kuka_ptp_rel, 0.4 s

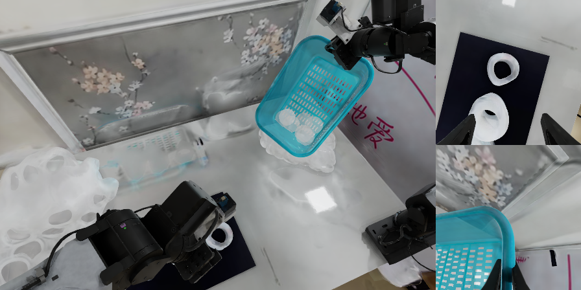R joints 9 81 75 -29 9 -30, 426 -362 286, 82 -3 -57, 31 -81 49, 12. L joints -67 82 58 -43 3 5, 121 101 124, 11 -38 -92, -96 -29 0, 73. Camera -12 114 655, 54 -20 -82, -35 -94 0

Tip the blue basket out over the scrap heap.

R: PTP_REL {A1 -4.64, A2 -1.92, A3 -1.35, A4 1.19, A5 -2.89, A6 -5.87}
R: GRIP(0.0)
L: GRIP(73.2)
